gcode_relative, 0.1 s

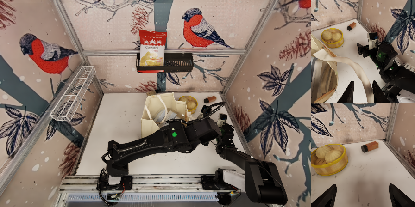R 347 -336 137, 96 -12 -26, -14 -99 -6, 82. L 163 -152 365, 60 -55 -58, -58 -80 15, 28. Camera -124 58 887, 64 1 -77, 0 -100 -1

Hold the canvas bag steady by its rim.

T1 G91 G1 X-1.7 Y3.6 Z9.0 A-0.2 B-0.3 C0.8 S76.0
T2 G91 G1 X-1.4 Y0.8 Z0.8 A0.0 B0.0 C0.0 S28.0
